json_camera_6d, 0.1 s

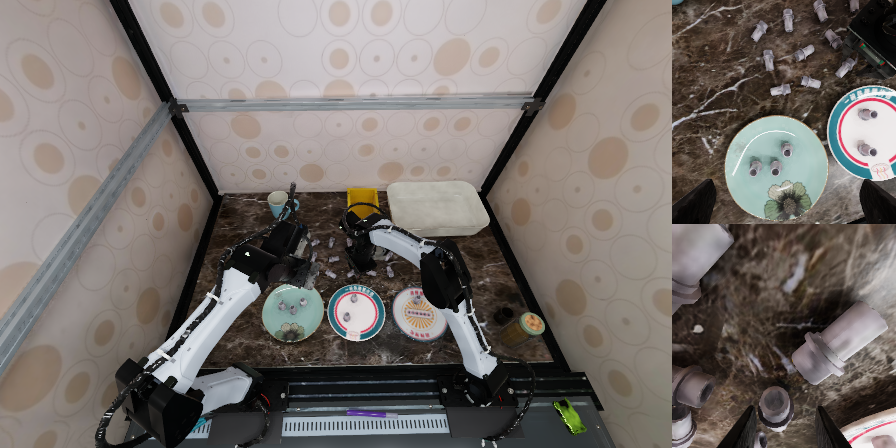R 68 163 958, -14 66 74, 48 70 -53, 39. L -104 123 750, 16 19 97, 94 26 -21, 92. Camera 877, 0 -62 -78
{"right": {"position": [0.068, 0.163, 0.958], "rotation": [0.865, -0.286, 0.412, 0.483, 0.697, -0.530], "gripper": 0.039}, "left": {"position": [-0.104, 0.123, 0.750], "rotation": [0.287, -0.948, 0.136, 0.944, 0.256, -0.209], "gripper": 0.092}}

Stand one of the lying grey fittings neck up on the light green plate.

{"right": {"position": [0.066, 0.166, 0.967], "rotation": [0.860, -0.300, 0.414, 0.495, 0.689, -0.529], "gripper": 0.038}, "left": {"position": [-0.104, 0.123, 0.750], "rotation": [0.288, -0.948, 0.137, 0.944, 0.256, -0.209], "gripper": 0.092}}
